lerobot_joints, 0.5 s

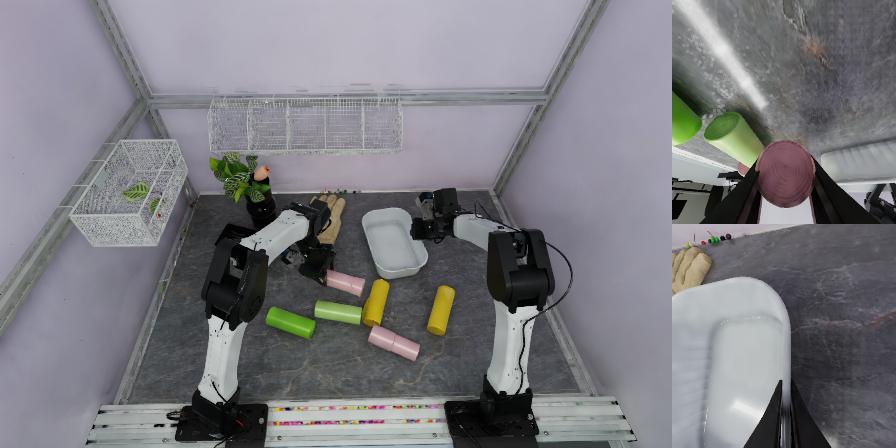R joints 5 124 86 -18 -16 4, 524 -211 49, 51 32 -80, 18 -95 -27, 4. L joints -27 123 100 -66 21 -95, 345 72 70, -16 -31 -94, 93 -36 -4, 39. Camera -124 51 872, 64 -1 -77, -1 -100 0
{"right_j1.pos": 5.2, "right_j2.pos": 124.4, "right_j3.pos": 86.5, "right_j4.pos": -18.4, "right_j5.pos": -15.7, "right_j6.pos": 4.1, "right_grip.pos": 5, "left_j1.pos": -26.5, "left_j2.pos": 123.0, "left_j3.pos": 99.5, "left_j4.pos": -66.5, "left_j5.pos": 20.9, "left_j6.pos": -94.8, "left_grip.pos": 42}

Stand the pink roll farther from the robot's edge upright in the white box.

{"right_j1.pos": 5.4, "right_j2.pos": 124.6, "right_j3.pos": 86.7, "right_j4.pos": -18.4, "right_j5.pos": -15.6, "right_j6.pos": 4.1, "right_grip.pos": 0, "left_j1.pos": -26.6, "left_j2.pos": 121.8, "left_j3.pos": 99.4, "left_j4.pos": -66.3, "left_j5.pos": 20.9, "left_j6.pos": -95.1, "left_grip.pos": 0}
